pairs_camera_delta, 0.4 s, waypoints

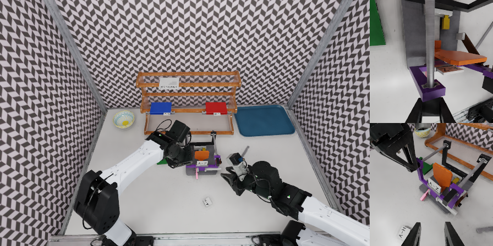R 162 195 755, -62 -12 78, 70 -52 48, 32. L 13 165 819, 40 43 81, 91 -28 -30, 21. Camera 875, -2 -63 -77

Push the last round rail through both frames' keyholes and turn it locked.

R: position x=+0 y=+0 z=+0 grip=+1 | L: position x=+14 y=-14 z=-12 rotation rx=+3.6 ry=+21.4 rz=-13.2 grip=-21
